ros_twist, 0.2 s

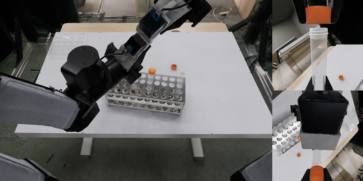R 299 -38 298, 24 38 -89, 55 70 45, 20. L 327 -7 216, 73 -68 6, -58 -67 -46, 14. Camera -56 14 549, 59 0 -81, 0 -100 0

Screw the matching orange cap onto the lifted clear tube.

right_twist: {linear: {x: -0.001, y: -0.002, z: 0.001}, angular: {x: 0.00, y: 0.00, z: 0.00}}
right_gripper: {position: 0.009}
left_twist: {linear: {x: -0.006, y: -0.010, z: 0.019}, angular: {x: 0.00, y: 0.00, z: 0.00}}
left_gripper: {position: 0.000}
